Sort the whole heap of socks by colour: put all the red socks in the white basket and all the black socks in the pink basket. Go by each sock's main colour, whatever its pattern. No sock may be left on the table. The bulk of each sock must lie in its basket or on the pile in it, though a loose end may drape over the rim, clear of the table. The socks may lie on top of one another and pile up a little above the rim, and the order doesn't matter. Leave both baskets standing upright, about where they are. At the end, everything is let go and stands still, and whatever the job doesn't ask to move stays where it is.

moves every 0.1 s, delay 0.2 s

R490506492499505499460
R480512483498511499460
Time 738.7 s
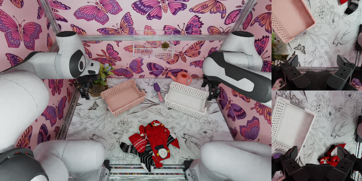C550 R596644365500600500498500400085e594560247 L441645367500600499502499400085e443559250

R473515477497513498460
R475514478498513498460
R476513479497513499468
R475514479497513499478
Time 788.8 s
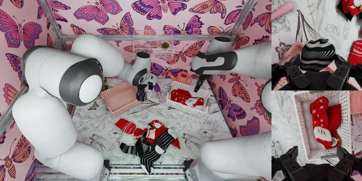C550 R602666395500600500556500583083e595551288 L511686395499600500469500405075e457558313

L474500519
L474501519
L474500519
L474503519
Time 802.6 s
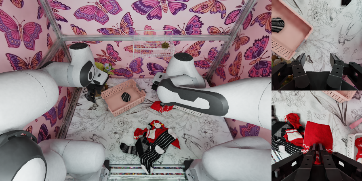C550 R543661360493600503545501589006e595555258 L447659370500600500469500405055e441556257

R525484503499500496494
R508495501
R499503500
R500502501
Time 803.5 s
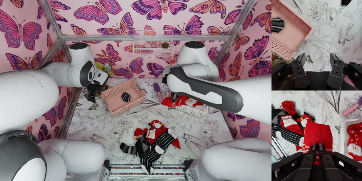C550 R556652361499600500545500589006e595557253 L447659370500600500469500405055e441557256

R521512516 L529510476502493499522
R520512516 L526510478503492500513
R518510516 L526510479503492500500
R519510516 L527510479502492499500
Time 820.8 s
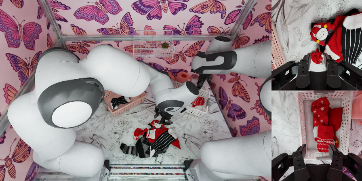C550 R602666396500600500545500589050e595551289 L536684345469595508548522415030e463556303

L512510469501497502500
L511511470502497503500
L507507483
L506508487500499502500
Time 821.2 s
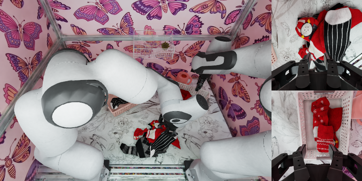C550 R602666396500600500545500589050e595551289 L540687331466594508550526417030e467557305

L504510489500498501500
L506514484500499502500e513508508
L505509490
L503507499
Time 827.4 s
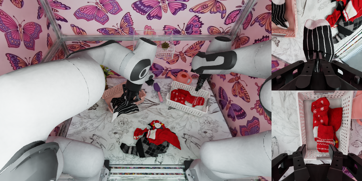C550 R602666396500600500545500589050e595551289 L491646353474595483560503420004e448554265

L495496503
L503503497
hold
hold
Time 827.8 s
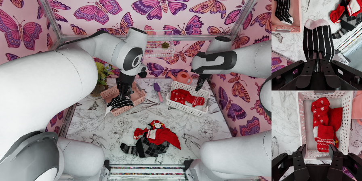C550 R602666396500600500545500589050e595551289 L485641356474594480560500420004e447554266

hold
hold
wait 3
R492504489499499499480 L500507511
R485507479499498498480 L500513523
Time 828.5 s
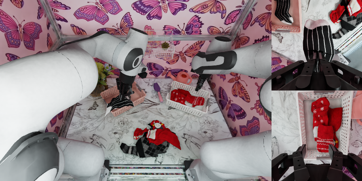C550 R602666396500600500545500589050e595551288 L485641356474594480560500420004e447553267

R479509471499498497484 L500518531
R480507472500499497493 L500517532
R482508473500499497500 L500515529
R482509473500499496500 L500515529
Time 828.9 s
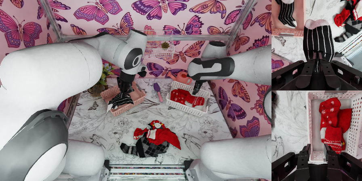C550 R596670388502600499543500590030e594551283 L485647365474594480560500420004e449552275

R481509472500499496500 L500517530
R481508473500498497500 L500516531
R482508474500498497500 L500516530
R482508473500499497500 L500516529
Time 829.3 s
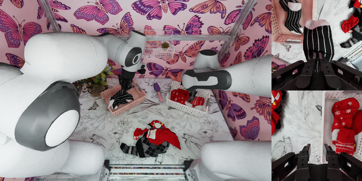C550 R588674377507600498541499591030e593551275 L485654377474594480560500420004e451552288

R480508473500499497500 L499516529
R480508473500499497500 L499516530
R480508473500499498500 L499517530
R480508472500499498500 L500519529
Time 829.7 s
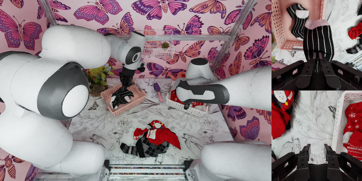C550 R580677366511599497538498592030e592553268 L485660389474594480560500420004e452554302

R480508472500498497500 L500522525
R480509473500498497500 L500524523
R480509473499499497500 L500528518
R481509473500499498500 L500530515
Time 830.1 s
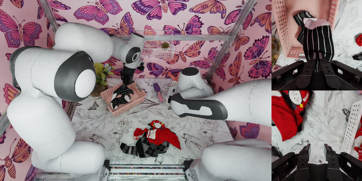C550 R571681354515599497536497593030e593554262 L485669399474594480560500420004e453558315

R481509473500499497500 L499532510
R481511473500499497500 L499532507
R482514475499499497500e504498505 L500532504
R482516475499499498500e502497510 L500533502
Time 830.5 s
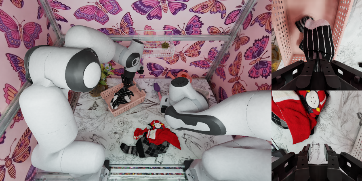C550 R563685343519598497533496594030e594555259 L485682404474594480560500420004e453562324

R489510486 L500520501
R492511490500499499500 L500517501
R493513491500499498500 L500516501
R491517488 L500522501
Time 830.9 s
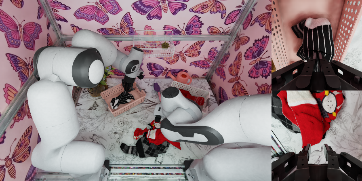C550 R557691335522597496532497595030e594554262 L485693405474594480560499420004e454566330

R494510493 L499516501
R499507499 L499508502
R500509500 L500504501
R500512499 L500508500
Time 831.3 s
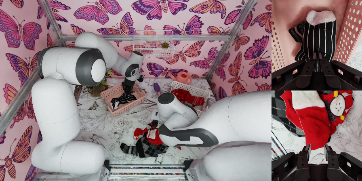C550 R554696332523597496531496595030e591553267 L485699405474594480560499420004e454568333

R500510500500500499500 L499509501
R500507501 L499508501
R500506501 L500506501
R500507500 L500506501
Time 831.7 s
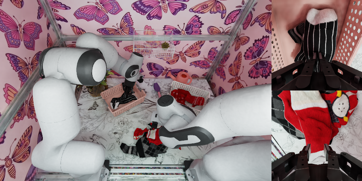C550 R554700331524597496531497595030e588552271 L485701405474594480560500420004e454569334

R500507500 L500506501
R500504500 L499505501
L500503501
hold
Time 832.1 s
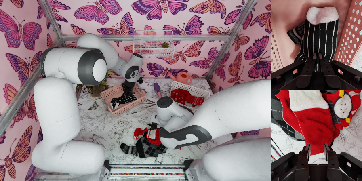C550 R554702331524597496531497595030e586552275 L485703405474594480560500420004e454570335

hold
R499500502500499499500 L499500501500500500540
R499501503 L499500501500500500540
R498503504499499500500 L500500501500500500540
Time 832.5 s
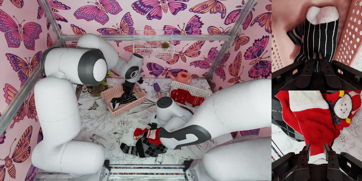C550 R554702331524597496530496595030e586552276 L485703405474594480560500420005e454570335

R498504503498499500500 L500500500500500500535
R498504502 L500500500500500500526
R499504501 L500500500500500500517
R500505501 L500500500500500500508
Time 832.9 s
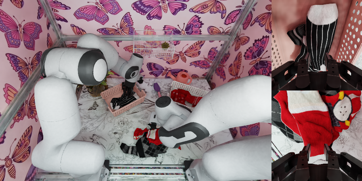C550 R553703332524597495529498596030e585552278 L485703405474594480560500420037e454570335

R500506500
R500506500
R500505500
R500505500
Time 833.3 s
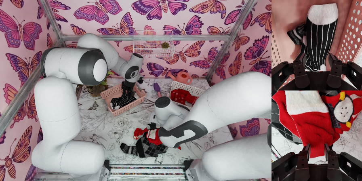C550 R553705333525597495529498596030e584552282 L485703405474594480560500420050e454570335

R500506500
R500506500
R500500500
hold
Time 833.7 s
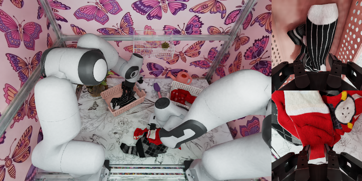C550 R553707333525597495529497596030e583552284 L485703405474594480560500420050e454570335

R500499500
hold
R500501499500500500470
R500502499500500500470
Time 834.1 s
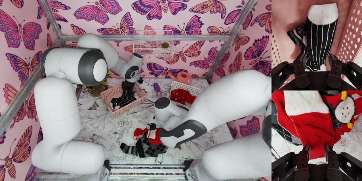C550 R553706333525597495529498596030e583552284 L485703405474594480560500420050e454570335

R500502499500500500473
R501502500500500500483
R500501499500500500492
R500500499
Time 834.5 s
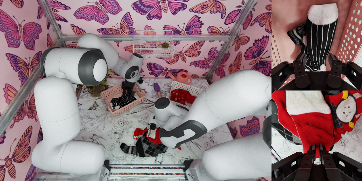C550 R553706333525597495529497596006e583552284 L484703405474594480560500420050e454570335

R500499499
R500498499
R500488499
R500478499
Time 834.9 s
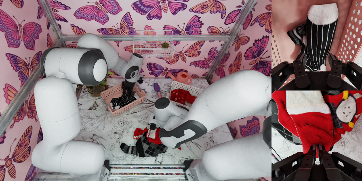C550 R553706333525597495529497596004e583552282 L484703405474594480560500420050e454570335

R500467500
R501464500
R501474500
R502473504 L500485500
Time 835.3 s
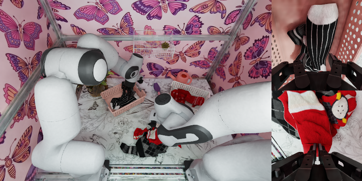C550 R553696333526597496529496596004e588553270 L484703405474594480560500420050e454570335

R503468508498500499496 L500471499
R504458515 L498460497503500496500
R505459517498500498496 L496462494505500493500
R508467521497500498496 L492467491506500491500
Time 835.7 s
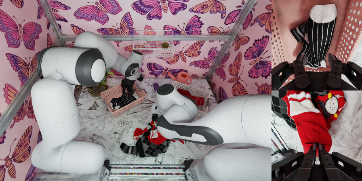C550 R554683336526596495529497596004e594555259 L485696406475595481560500420050e453567331

R509469524497500498496 L492468490506500491500
R508468527498500498496 L493465490507500491500
R508469527498500497496 L490466487507500491500
R508470527 L488466486507500490500
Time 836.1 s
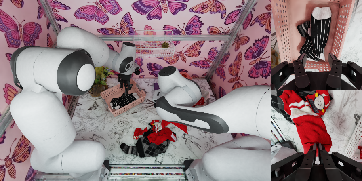C550 R557668345528596493529499596004e595555257 L482681404487599490561500420050e450558315

R509471528498501498496 L487467485507501490500
R506483516 L492481490504501494500
R501495504 L498496495
R499503497 L503505500
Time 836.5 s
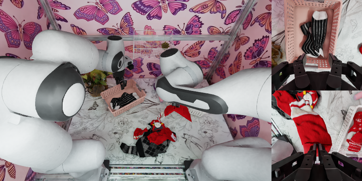C550 R561656356531595491530500595004e593554261 L477666399499600500560500420050e449552297

L501502502
L499498500
hold
hold
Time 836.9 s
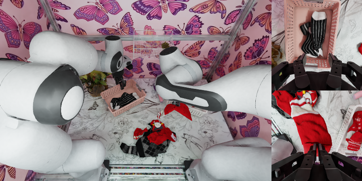C550 R561656356531594490530500596004e593554262 L477666399500600500560500420050e449552295

hold
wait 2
R508503511
R516505521
R523507530
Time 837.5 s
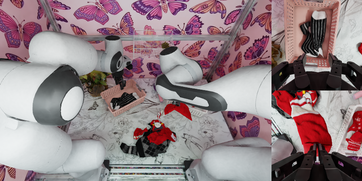C550 R561656357531595490530500596004e592554263 L477666398500600500560499420050e449552294

R521507530
R519505528
R520505527
R521506528
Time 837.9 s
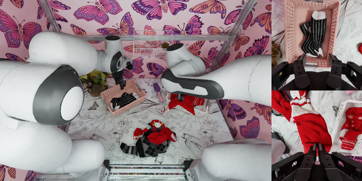C550 R570659367531595490530500595004e591552270 L477666398500600500560500420050e449552294

R521506529
R521506529
R521505529
R521506528
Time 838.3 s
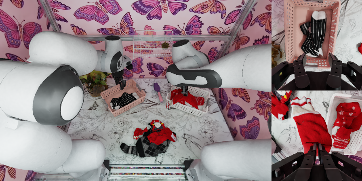C550 R579661378531595490530500595004e590551280 L477666398500600500560500420050e449552294

R520506528
R520506528
R521506529
R521509528
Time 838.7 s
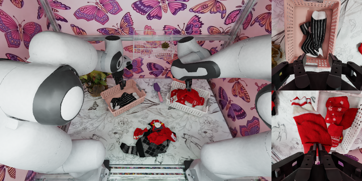C550 R588663390531595490530500595004e591551290 L477666398500600500560500420050e449552294

R520511527
R517517524
R516522522
R512529516
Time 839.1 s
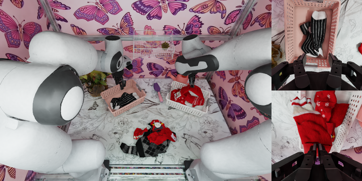C550 R596667400531595490530500595004e592553301 L477666398500600500560500420050e449552294

R508532512
R503534506
R501534504
R501535502
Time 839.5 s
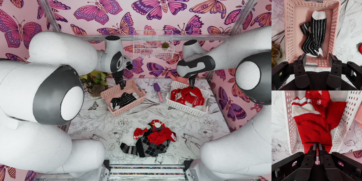C550 R601679406531595490530501596004e593556312 L477666398500600500560500420050e449552294

R501535501
R501531501
R501528501
R500515502
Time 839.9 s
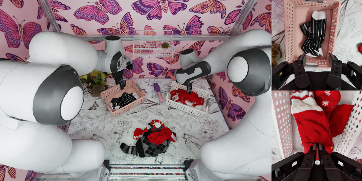C550 R601693406531595490530501595004e594560320 L477666398500600500560500420050e449552294

R500505502
R500499502500500500540
R500499500500500500540
R500499500500500500540
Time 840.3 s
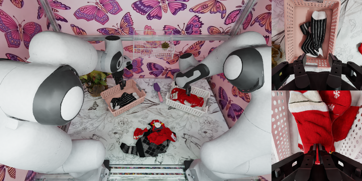C550 R601699407531595490530500596004e594562324 L477666398500600500560500420050e449552294

R500498500500500501540
R500482499500500501512
R499466498
R493453489500499500493
